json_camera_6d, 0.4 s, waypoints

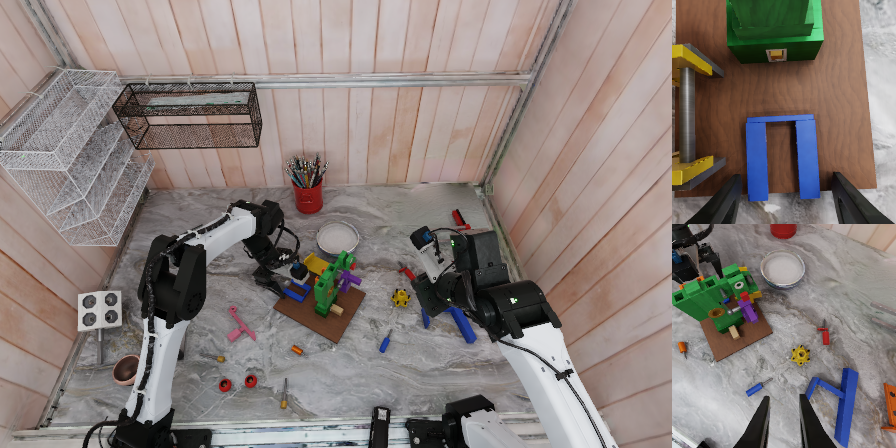R 166 114 706, -33 3 94, 86 -41 31, 19. L -124 161 946, 43 76 49, -54 65 -53, 65. Camera 858, -1 -63 -77
{"right": {"position": [0.166, 0.114, 0.706], "rotation": [-0.397, -0.911, -0.112, 0.856, -0.411, 0.314], "gripper": 0.019}, "left": {"position": [-0.124, 0.161, 0.946], "rotation": [0.720, 0.042, -0.692, -0.544, 0.654, -0.526], "gripper": 0.065}}

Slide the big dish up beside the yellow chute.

{"right": {"position": [0.126, 0.047, 0.843], "rotation": [-0.558, -0.826, -0.083, 0.743, -0.542, 0.393], "gripper": 0.028}, "left": {"position": [-0.165, 0.113, 0.902], "rotation": [0.842, -0.089, -0.533, -0.319, 0.714, -0.623], "gripper": 0.066}}
